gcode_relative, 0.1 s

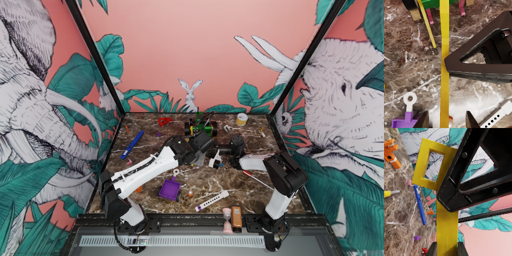R 296 23 206, -1 100 4, 25 -3 97, 18. L 244 47 227, 47 -14 -87, -24 -97 2, 35. Camera -118 71 880, 63 -2 -77, 0 -100 2

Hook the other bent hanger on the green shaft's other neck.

T1 G91 G1 X0.0 Y0.0 Z0.0 A0.0 B0.0 C0.0 S0.0
T2 G91 G1 X0.8 Y-0.1 Z-2.3 A0.0 B0.0 C0.0 S35.1
